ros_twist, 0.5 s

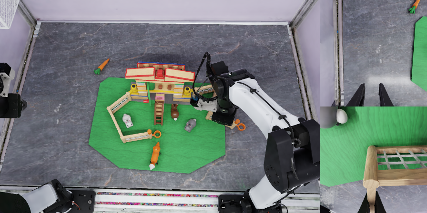R 285 -227 58, -5 -14 -99, 94 -35 1, 8. L 266 415 196, 41 -1 -91, 1 -100 1, 22. Camera -1 -28 863, 38 3 -93, 3 -100 -2

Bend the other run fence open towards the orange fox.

right_twist: {linear: {x: -0.047, y: 0.033, z: 0.000}, angular: {x: 0.03, y: 0.01, z: -1.10}}
right_gripper: {position: 0.000}
left_twist: {linear: {x: 0.000, y: 0.000, z: 0.000}, angular: {x: 0.00, y: 0.00, z: 0.00}}
left_gripper: {position: 0.022}
